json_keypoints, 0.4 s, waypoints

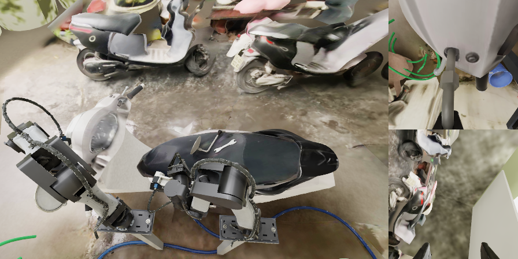R 230 44 1079, 98 14 -11, 5 35 93, 49. L 131 479 1092, -13 9 -99, 7 -99 -9, 8. Camera -143 -36 1834, 57 3 -82, 6 -100 0
{"right": {"points": [111.6, 27.1, 1092.1, 228.0, 31.7, 1046.9, 231.5, 56.2, 1111.8]}, "left": {"points": [145.8, 468.5, 1210.6, 131.6, 465.0, 1090.6, 129.8, 492.4, 1093.2]}}

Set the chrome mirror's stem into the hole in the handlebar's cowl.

{"right": {"points": [111.7, 25.5, 1092.0, 228.0, 31.2, 1046.5, 231.3, 56.0, 1111.6]}, "left": {"points": [148.8, 469.1, 1200.4, 134.4, 468.8, 1080.9, 133.0, 488.7, 1082.7]}}
